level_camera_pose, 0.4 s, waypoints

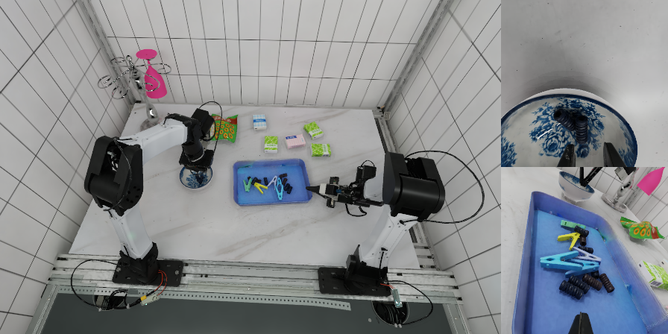R 198 782 452, -93 18 30, 19 -46 87, 0. L -176 760 518, 3 100 9, 99 -1 -17, 23. Camera 833, -1 82 57, 100 1 0
R550695363407518530519454587000 L456690379503600509599499483023

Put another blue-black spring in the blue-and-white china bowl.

R550698363408523532519456588000 L474683379502600506599499484022
